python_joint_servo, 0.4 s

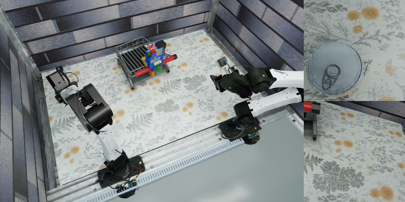R joints 72 32 39 -61 63 35, 183 -238 217, 92 -3 -39, 8 -96 26, 59. L joints 20 100 62 -5 17 14, 456 419 109, 76 -3 -66, -3 -100 1, 47. Camera -344 303 955, 55 -22 -81, -38 -92 0
right.servo_j([1.249, 0.565, 0.672, -1.056, 1.095, 0.605])
right.gripper.move(0.059)
left.servo_j([0.348, 1.742, 1.080, -0.089, 0.296, 0.241])
left.gripper.move(0.047)

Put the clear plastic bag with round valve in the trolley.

right.gripper.move(0.060)
left.servo_j([0.362, 1.791, 1.049, 0.027, 0.269, 0.220])
left.gripper.move(0.048)
